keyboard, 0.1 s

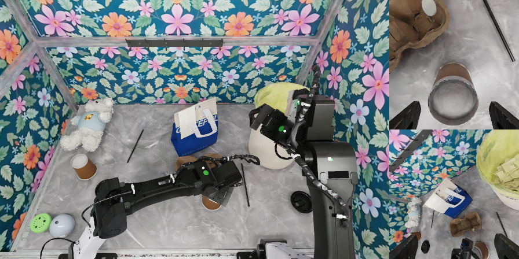R 200 478 408, -24 54 81, 83 55 -12, 91. L 75 786 336, 18 93 31, 88 -1 -48, 84. Camera 895, 0 78 62, 100 0 0

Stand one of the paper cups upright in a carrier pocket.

L> f2 w1
